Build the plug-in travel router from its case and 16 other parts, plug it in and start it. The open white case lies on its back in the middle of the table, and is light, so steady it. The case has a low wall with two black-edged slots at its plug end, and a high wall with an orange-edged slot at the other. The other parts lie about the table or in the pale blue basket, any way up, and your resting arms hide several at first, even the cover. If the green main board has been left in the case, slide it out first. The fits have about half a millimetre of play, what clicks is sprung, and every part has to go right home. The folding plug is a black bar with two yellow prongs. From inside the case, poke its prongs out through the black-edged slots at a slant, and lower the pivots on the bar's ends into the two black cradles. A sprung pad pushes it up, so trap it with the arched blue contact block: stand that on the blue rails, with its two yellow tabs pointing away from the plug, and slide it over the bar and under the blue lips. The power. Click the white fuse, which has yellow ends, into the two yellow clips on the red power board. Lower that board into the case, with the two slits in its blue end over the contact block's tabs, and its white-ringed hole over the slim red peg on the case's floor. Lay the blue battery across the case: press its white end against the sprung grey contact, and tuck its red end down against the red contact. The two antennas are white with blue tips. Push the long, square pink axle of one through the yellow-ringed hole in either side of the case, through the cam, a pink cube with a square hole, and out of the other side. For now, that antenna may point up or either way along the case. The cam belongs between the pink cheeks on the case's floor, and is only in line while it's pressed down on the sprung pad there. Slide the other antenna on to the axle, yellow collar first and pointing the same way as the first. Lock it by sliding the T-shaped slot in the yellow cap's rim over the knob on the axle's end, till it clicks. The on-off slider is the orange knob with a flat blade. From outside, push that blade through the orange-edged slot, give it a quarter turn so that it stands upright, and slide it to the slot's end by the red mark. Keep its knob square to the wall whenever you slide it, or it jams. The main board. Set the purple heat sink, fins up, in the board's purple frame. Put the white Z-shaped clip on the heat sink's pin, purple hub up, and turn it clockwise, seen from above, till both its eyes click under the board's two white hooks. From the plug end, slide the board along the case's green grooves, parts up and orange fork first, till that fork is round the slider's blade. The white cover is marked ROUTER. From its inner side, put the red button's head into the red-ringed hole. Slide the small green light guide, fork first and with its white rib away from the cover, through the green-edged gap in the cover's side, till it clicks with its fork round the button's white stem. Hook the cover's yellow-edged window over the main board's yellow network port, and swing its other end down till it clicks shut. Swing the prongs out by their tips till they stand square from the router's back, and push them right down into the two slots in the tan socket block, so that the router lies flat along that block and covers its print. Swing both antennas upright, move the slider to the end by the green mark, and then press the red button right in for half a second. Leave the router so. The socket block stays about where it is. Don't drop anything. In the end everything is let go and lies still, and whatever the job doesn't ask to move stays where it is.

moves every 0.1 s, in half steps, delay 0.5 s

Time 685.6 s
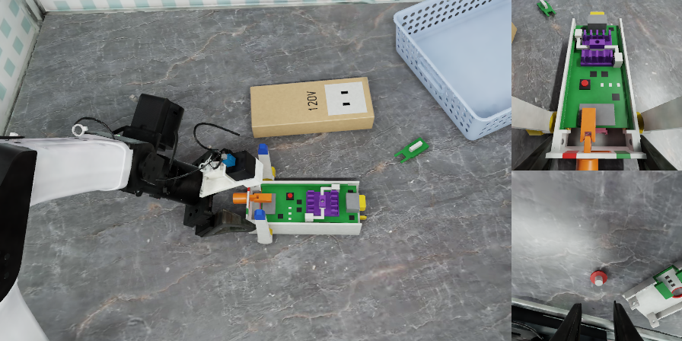C561 R583667280500600499594500535030 L481671324577563497496501400072

R500498504 L494506502
R500498504 L494508502
R500498504 L494506502
R500504504 L498504500500500502518
R500512504 L502502498500500500518
R500524504 L506496496500502496513
R500530506 L520476501501504486500
R500536502 L526466505503506482500
R500528500 L526464505503506480500
R500524500 L528462504503506478500
